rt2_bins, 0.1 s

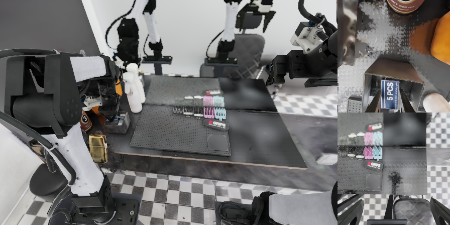R 275 -277 307, 47 -1 -88, -2 -100 0, 92. L 327 303 80, -3 22 -98, 99 16 0, 23. Camera -79 -4 559, 68 10 -73, 9 -99 -5

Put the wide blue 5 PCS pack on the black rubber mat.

0 128 128 128 128 128 128 0 128 128 132 128 124 128 219
